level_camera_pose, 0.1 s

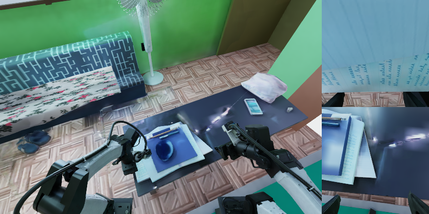R 277 653 288, -31 77 56, 89 2 46, 90. L -176 786 240, 2 100 -2, 32 -3 -95, 77. Camera 802, -2 79 62, 100 3 0
R569663322469577556589502546090 L456697310502600498532497405077

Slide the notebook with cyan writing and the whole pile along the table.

R569663322470577556589502545090 L462695314507600501532499405077
